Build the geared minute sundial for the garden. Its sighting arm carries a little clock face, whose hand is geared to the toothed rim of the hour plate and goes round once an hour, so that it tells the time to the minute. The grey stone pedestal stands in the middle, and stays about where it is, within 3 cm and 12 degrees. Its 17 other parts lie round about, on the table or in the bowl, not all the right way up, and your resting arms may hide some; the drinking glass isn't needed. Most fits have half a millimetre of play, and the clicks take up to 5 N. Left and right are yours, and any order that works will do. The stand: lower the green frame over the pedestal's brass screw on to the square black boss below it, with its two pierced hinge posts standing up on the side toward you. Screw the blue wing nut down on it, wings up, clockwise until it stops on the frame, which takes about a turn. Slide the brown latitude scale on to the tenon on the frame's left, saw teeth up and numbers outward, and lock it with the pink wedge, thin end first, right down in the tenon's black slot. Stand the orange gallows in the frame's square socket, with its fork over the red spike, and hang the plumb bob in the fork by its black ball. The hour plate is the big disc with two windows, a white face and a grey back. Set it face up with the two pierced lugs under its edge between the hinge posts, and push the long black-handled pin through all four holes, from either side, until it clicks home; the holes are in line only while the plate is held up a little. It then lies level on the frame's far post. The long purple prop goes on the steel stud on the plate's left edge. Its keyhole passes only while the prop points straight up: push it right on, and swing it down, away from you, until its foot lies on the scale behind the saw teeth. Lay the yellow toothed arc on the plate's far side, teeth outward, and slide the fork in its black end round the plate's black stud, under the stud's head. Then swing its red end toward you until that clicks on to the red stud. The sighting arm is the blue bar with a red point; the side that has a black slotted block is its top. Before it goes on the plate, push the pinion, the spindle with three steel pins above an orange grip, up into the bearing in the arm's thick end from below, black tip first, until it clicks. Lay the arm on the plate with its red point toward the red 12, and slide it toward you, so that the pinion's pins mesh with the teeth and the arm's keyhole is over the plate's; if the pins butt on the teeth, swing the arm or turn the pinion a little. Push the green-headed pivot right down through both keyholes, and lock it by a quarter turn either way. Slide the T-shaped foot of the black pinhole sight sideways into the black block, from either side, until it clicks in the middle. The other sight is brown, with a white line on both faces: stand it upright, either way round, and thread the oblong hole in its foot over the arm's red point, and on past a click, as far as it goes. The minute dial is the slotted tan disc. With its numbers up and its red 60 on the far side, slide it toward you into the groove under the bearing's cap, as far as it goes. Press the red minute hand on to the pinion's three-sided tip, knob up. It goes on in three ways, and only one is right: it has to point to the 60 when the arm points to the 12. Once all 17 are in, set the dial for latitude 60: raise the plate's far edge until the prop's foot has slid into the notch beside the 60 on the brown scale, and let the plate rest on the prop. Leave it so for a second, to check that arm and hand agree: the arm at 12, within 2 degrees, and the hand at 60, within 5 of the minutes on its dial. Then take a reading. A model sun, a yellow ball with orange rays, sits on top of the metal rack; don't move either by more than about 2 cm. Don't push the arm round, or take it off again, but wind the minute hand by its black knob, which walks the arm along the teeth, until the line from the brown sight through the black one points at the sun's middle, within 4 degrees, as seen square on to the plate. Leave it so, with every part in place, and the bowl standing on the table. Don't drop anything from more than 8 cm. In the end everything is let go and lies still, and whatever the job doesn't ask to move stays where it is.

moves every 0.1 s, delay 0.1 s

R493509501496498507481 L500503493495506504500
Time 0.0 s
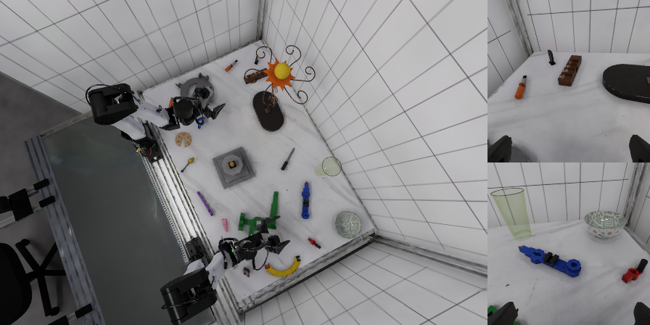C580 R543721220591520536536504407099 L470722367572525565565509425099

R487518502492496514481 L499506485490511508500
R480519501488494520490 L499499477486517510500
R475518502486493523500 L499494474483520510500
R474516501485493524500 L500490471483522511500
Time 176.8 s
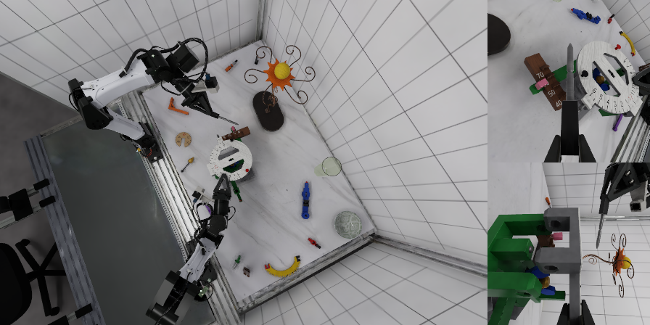C580 R481705273505505600504400505009 L468689332561561449478452415015

R509490498506507498492
R508489498506506497492
R508489498506506497492
R508490498506506498492
R508489499506506498492
R508490499506506498492
R508490498506506498492
R507490498506506498492
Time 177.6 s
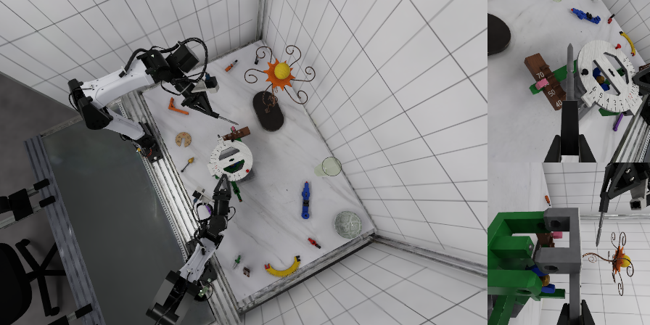C580 R482705273506505600504400505009 L468688332561561449477452415015

R507490498506506498492
R507490498506506498492
R508490498506506498492
R508490498506506498492
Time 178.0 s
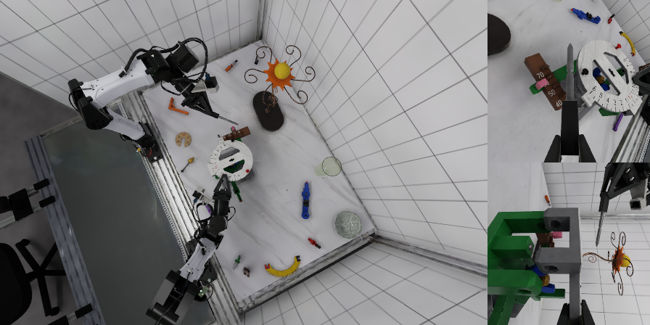C580 R482705273506505600504400505009 L468689332561561449477452415015

R507490498505506498492
R507490498505506498492
R508490498505506498492
R507490498505506498492
R507490498505506498492
R507490498505506498492
R507490498505506498492
R507490498505506498492
R506490498505505498492
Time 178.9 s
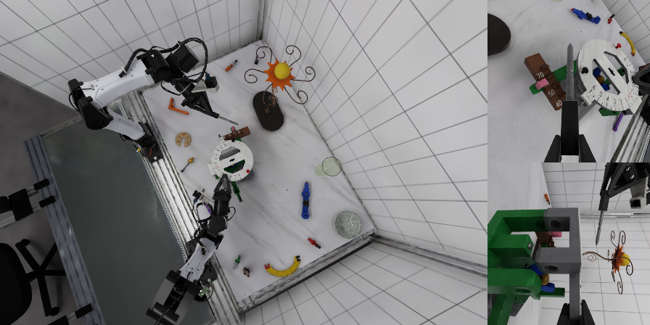C580 R482705273508505600504400504009 L468689332561561449477452415015

R505490499505504498492
R503492500504502499492
R502494500503501499492
R501496500
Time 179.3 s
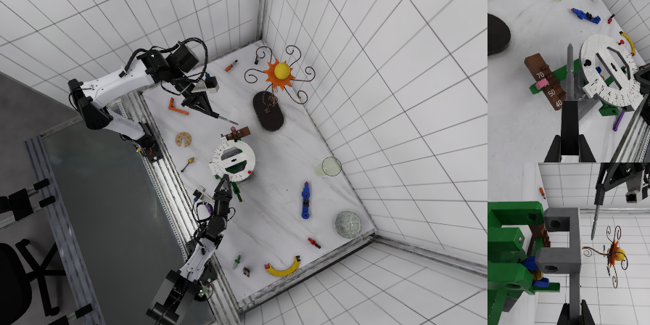C580 R483704273511502599502400502009 L468688332561561449477452415015

R501497500
R501497500
R501497500
R501498500
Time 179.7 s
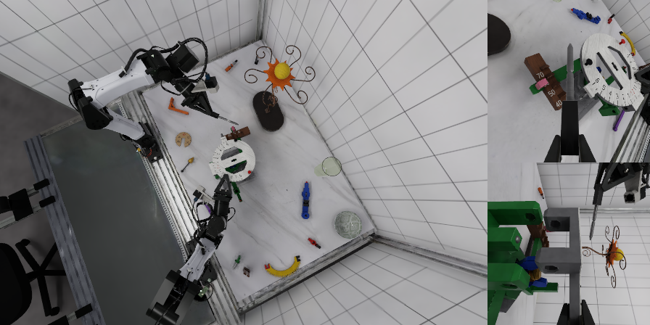C580 R483703273511501599502400501009 L468688332561561449477452415015

hold
hold
hold
hold
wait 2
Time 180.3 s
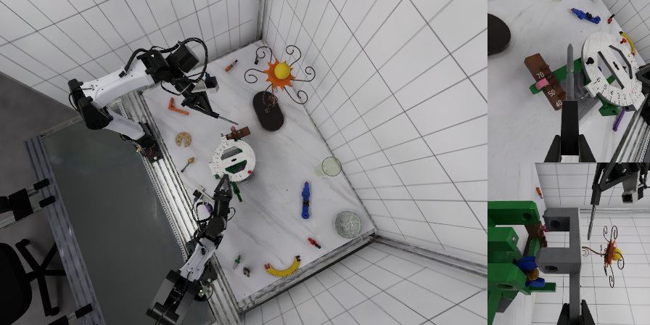C580 R484702273511500599501400500009 L468688332561561449477452415015

hold
hold
hold
R501499500501500498492
R501497500503500496492
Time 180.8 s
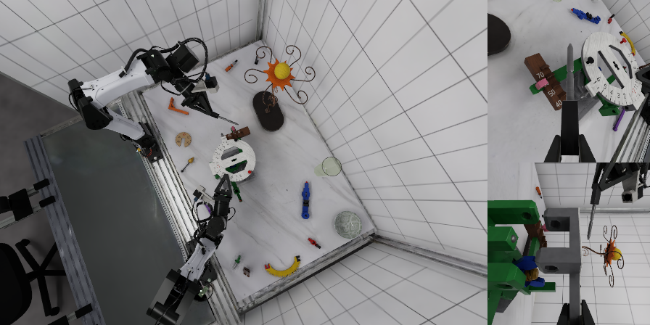C580 R484703273511500599501400500009 L468688332561561449477452415015

R501500500503501495492
R500502500502500495492
R500503500502500495492
R500502500502500496492
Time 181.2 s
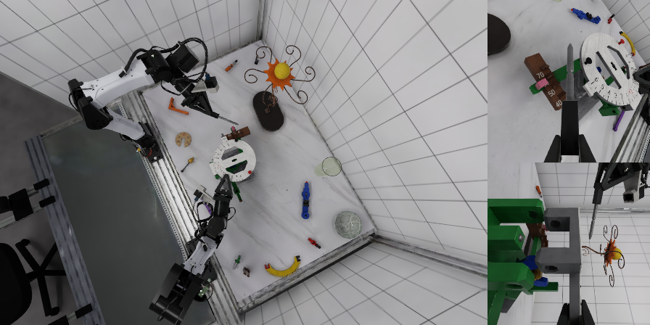C580 R484705273512499599500400499009 L468688332561561449477452415015

R500502500501500496492
R500502499501500496492
R500501500501500497492
R500504500501500497492
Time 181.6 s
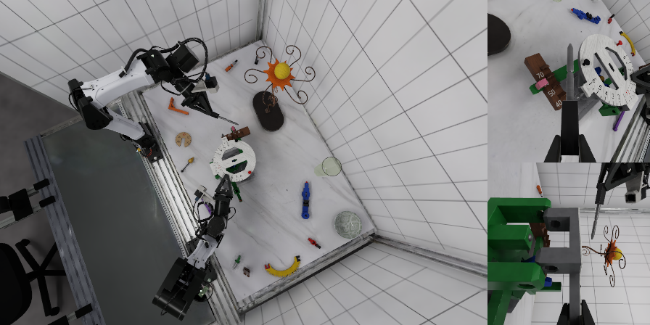C580 R484706273512498599499400498009 L468688332561561449477452415015

R500505500500500498492
R500506500500500499492
R500505500
R500503500
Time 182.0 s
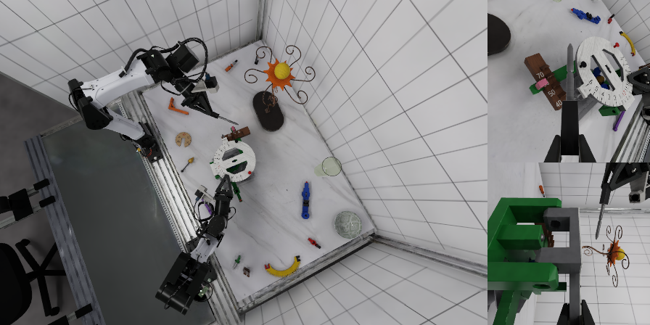C580 R484709273512499599499400499009 L468688332561561449477452415015

hold
R500497499
R500498499
hold
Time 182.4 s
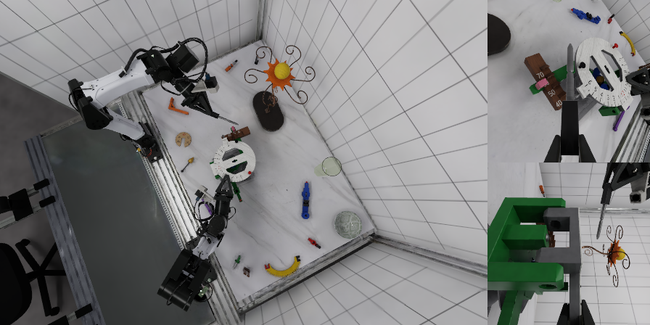C580 R484709273512498599499400499009 L468688332561561449477452415015

hold
L494493497502507496490
L488486493503514492490
L484487493505520489490
L485491493506524487490
